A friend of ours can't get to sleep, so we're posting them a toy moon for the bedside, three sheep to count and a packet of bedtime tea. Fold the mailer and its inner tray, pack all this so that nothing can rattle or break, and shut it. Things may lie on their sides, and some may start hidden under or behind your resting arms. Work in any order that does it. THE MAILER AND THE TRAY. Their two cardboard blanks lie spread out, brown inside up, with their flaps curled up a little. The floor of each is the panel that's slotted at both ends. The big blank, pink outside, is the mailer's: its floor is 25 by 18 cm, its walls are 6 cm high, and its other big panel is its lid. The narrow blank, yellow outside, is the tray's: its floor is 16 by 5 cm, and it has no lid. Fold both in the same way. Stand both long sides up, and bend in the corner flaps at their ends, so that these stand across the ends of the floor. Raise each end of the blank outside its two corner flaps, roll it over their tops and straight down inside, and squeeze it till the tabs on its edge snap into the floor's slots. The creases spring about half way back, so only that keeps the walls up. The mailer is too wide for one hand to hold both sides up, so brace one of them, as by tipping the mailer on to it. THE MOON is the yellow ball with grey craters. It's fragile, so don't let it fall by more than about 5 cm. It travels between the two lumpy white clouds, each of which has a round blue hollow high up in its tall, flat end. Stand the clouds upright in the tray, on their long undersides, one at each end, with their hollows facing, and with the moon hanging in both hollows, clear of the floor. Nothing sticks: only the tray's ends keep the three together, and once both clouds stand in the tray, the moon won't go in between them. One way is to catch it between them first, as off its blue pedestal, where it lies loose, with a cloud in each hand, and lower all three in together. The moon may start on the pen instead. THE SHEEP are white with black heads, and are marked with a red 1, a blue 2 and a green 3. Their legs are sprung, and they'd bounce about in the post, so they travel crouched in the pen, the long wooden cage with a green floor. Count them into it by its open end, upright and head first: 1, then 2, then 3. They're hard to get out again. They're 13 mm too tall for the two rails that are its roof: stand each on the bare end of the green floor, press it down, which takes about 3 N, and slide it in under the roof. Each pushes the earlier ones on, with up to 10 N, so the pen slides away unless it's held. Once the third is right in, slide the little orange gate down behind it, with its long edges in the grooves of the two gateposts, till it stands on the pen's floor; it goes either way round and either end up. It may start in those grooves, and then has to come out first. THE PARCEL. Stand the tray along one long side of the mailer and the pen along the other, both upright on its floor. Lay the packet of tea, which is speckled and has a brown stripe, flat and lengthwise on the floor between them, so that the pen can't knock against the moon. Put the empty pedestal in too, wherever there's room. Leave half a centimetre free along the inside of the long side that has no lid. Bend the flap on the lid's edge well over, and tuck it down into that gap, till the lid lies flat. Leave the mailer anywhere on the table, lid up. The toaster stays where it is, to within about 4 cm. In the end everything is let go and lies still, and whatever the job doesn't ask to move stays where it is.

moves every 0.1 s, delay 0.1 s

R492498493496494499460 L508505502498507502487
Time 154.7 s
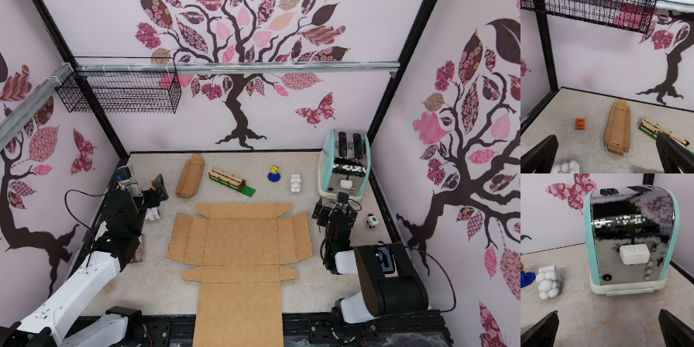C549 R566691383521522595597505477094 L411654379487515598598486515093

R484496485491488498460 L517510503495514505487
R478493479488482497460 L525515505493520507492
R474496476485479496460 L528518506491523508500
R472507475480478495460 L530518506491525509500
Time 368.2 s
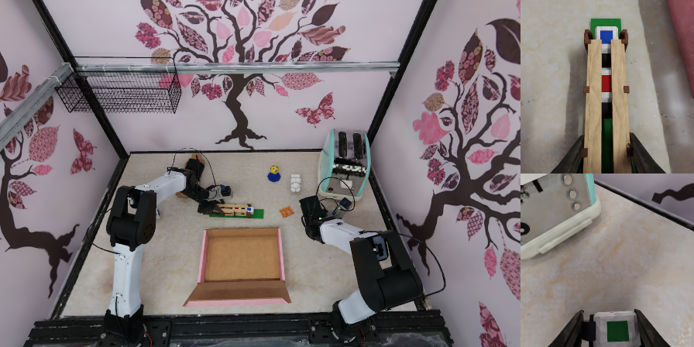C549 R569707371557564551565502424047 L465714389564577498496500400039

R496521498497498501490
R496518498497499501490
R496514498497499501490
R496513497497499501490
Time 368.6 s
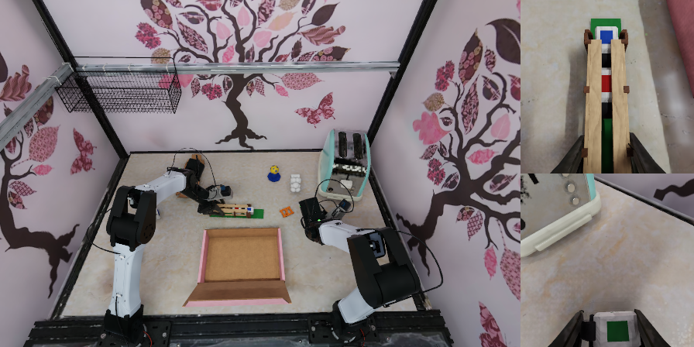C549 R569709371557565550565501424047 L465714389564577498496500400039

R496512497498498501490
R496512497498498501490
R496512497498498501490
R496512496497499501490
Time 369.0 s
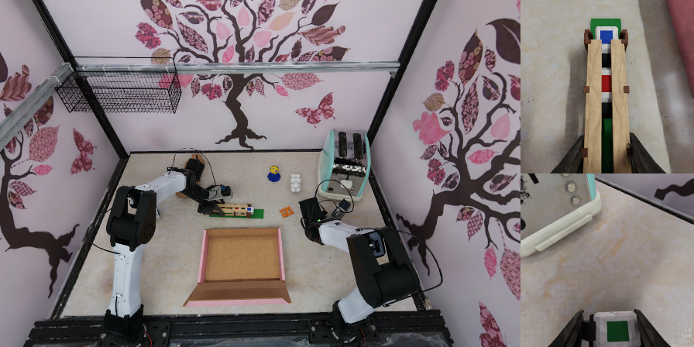C549 R569709371557564551565502424047 L465714389564577498496500400039

R496512496497499501490
R496512496497499501490
R496512496497499501490
R496512496497499501490
R496512496497499501490
R497512496497499501490
R497510496497499501490
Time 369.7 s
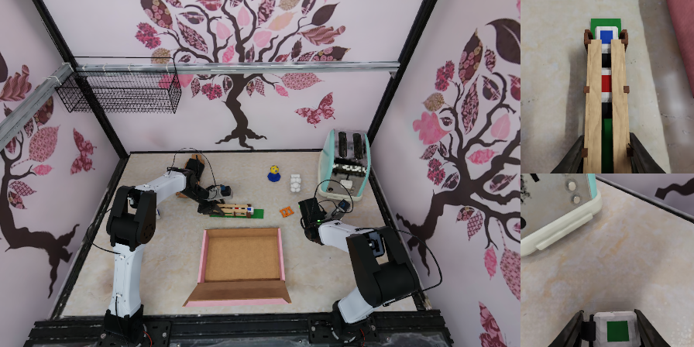C549 R569710371557565550565501424047 L465714389564577498496500400039

R498507497
R498505498
R498505498
R498505498
R499505498
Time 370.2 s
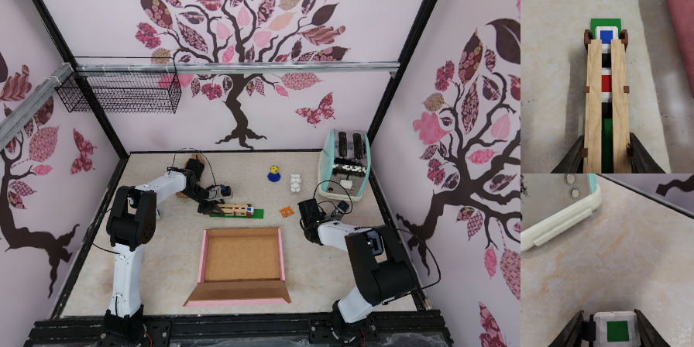C549 R569711370557565550565501424047 L465714389564577498496500400039

R500504498
R500502499
hold
hold
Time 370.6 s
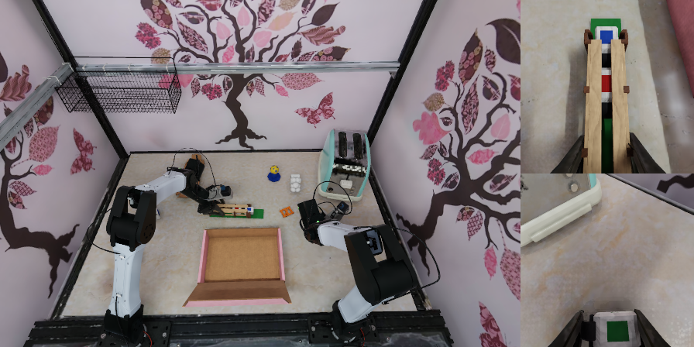C549 R568711370556566550566501425047 L465714389564577498496500400039

R500500500500500500522
R500500500500500500522
R498489498500500500516
R496478495
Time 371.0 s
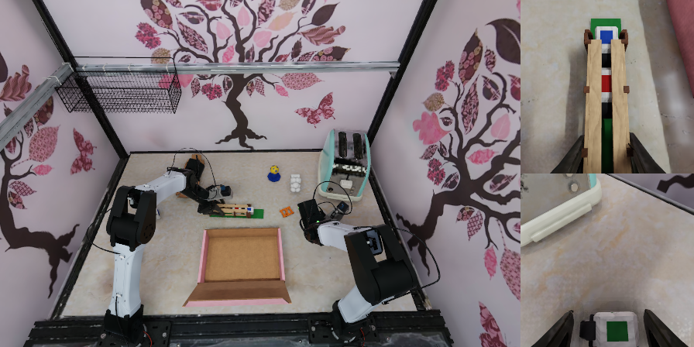C549 R568712370556566549566500425068 L465714389564577498496500400039

R494470495501496500500
R494464497503493500500
R497469498503486500500
R499478498502480499500
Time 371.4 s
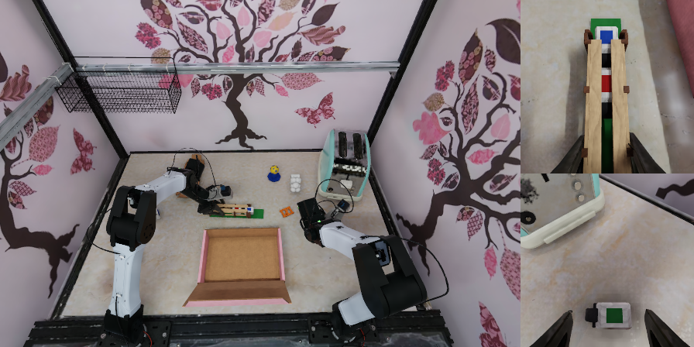C549 R566703368551566556571503430068 L465714389564577498496500400039

R502487496501475498500
R503490499501473497500
R503488503503471497500
R501487506505470498500
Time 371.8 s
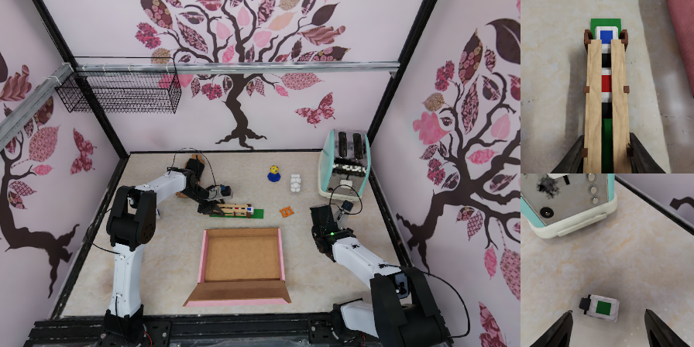C549 R569702364538566565585502447068 L465714389564577498496500400039

R499487506505468498500
R496487507506467498500
R494488508506466497500
R493489507507465497500
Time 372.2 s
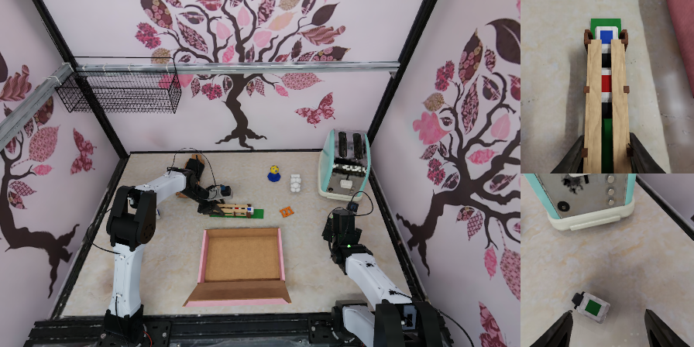C549 R572702364521566573595503470068 L465714389564577498496500400039

R492488507507464497500
R491487506508464497500
R490486506509463498500
R490486504509463498500
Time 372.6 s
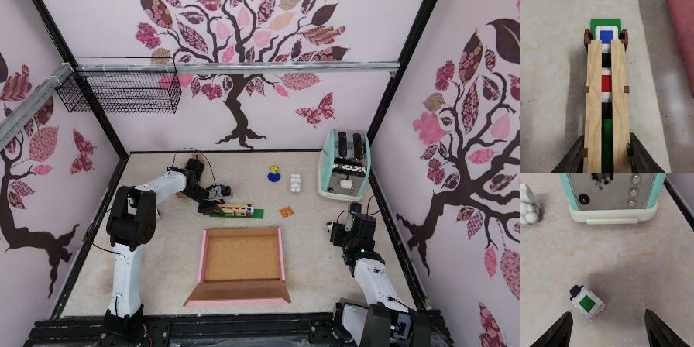C549 R574702363503565576600504492068 L465714389564577498496500400039

R490487504509463498500
R490484504510463497500
R491482504510463497500
R492483502510464498500
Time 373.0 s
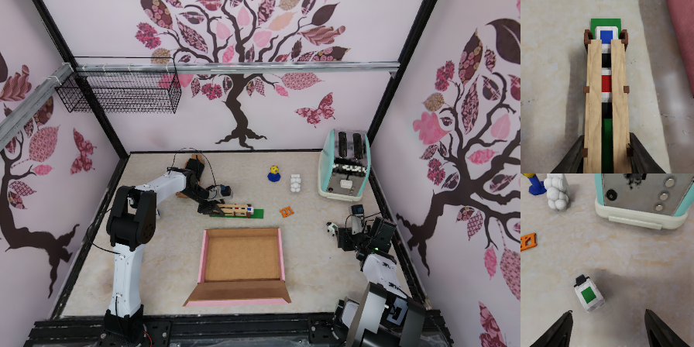C549 R575702363479563575597504524068 L465714389564577498496500400039

R492485500510464498500
R491487497509465499500
R491488495509466500500
R492489494509466501500
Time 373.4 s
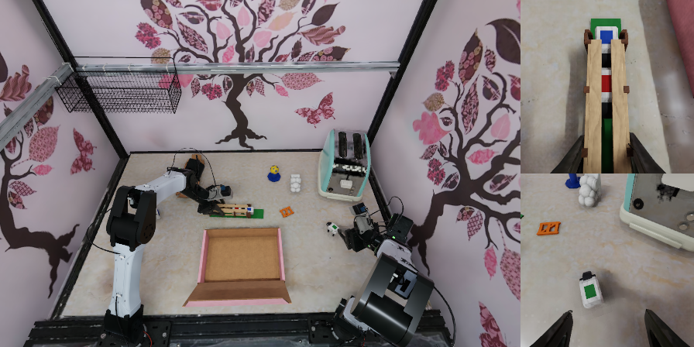C549 R577701364461561569588502548068 L465714389564577498496500400039

R491489494508475501500
R489489493507483502500
R487488493506490503500
R491488497505494503500
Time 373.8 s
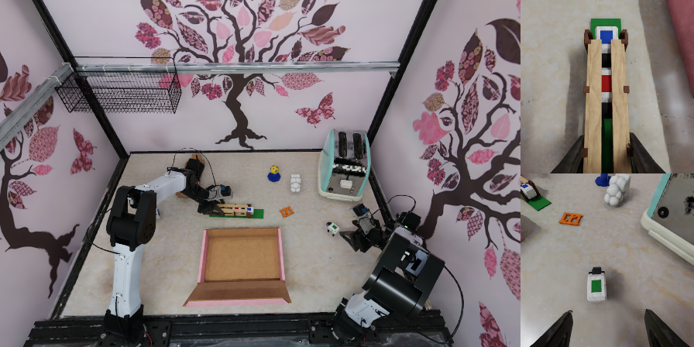C549 R575702362448560561576500564068 L465714389564577498496500400039

R495488500505497503500
R497488501505498503500
R497488501504498503500
R497488501504498503500
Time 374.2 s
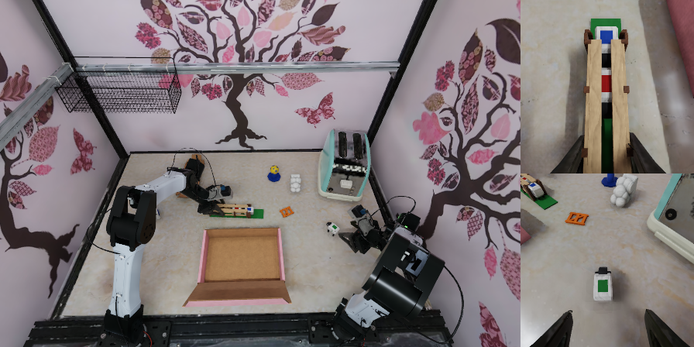C549 R575702362448559561576499565068 L465714389564577498496500400039

R497488501504499503500
R498488502504499503500
R498488502504499503500
R498488502505499503500
R498488502505499503500
R498488502504499503500
R498488502504499503500
R498488502504499503500
R498488502505499503500
R498488502505499503500
R498488502504499503500
R498488502504499503500
R498488502504499503500
R498488502504499503500
R498488502504499503500
R498488502504499503500
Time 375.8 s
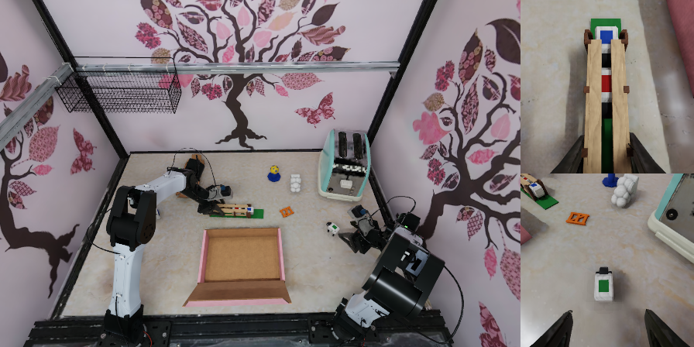C549 R575701362447559561576500565068 L465714389564577498496500400039

R498489502504499503500
R499491501503499502500
R499494500
R500496500
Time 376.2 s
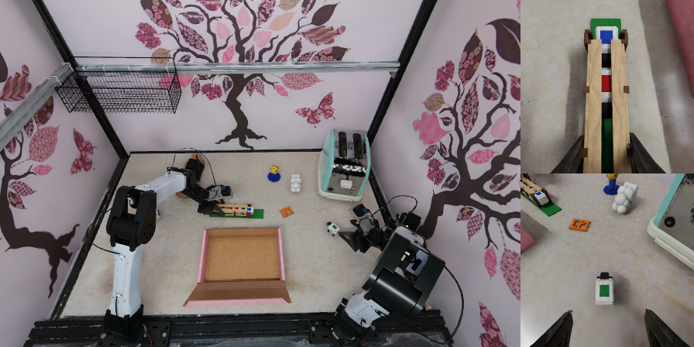C549 R574700362445556562575500566068 L465714389564577498496500400039

R500497500
R500497500
R501497500
R497505503501500499475
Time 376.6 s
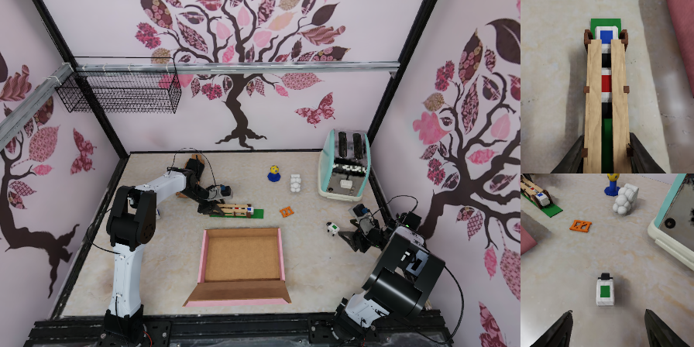C549 R574699362445556562575500566068 L465714389564577498496500400039

R494513505502499499475
R491520506501499500485
R489524506
R492520505
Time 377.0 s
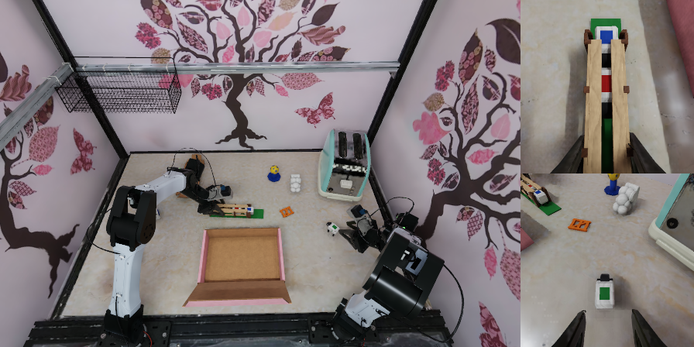C549 R572703363445556562574499567044 L465714389564577498496500400039

R494517505
R496515505
R495516504
R496514502
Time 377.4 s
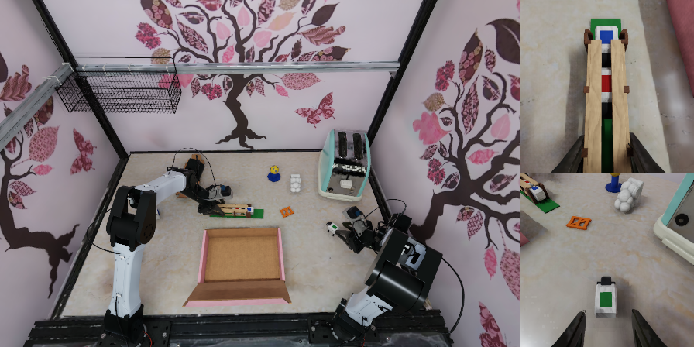C549 R571706365445555563574499567044 L465714389564577498496500400039

R496514502
R496514502
R495516501
R496515501
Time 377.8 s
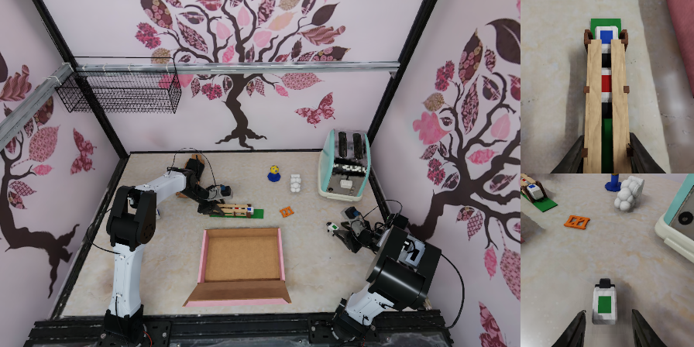C549 R570708366444554563574499567044 L465714389564577498496500400039

R497513500
R498511499
R498510498
R497510497
